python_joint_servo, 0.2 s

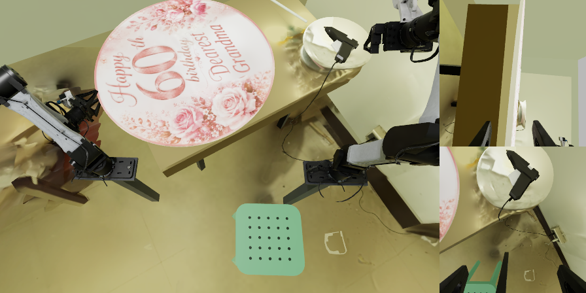R joints -12 76 98 -84 -5 -12, 275 -442 314, 48 0 -88, 3 -100 2, 95. L joints 50 132 23 74 78 -56, 294 494 6, 86 -50 -12, 11 -4 99, 43. Camera -224 -14 839, 35 2 -94, 2 -100 -1
right.servo_j([-0.206, 1.332, 1.712, -1.461, -0.092, -0.213])
right.gripper.move(0.095)
left.servo_j([0.874, 2.304, 0.393, 1.285, 1.369, -0.984])
left.gripper.move(0.043)

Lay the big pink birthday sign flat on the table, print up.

left.servo_j([0.936, 2.297, 0.387, 1.231, 1.397, -0.928])
left.gripper.move(0.044)
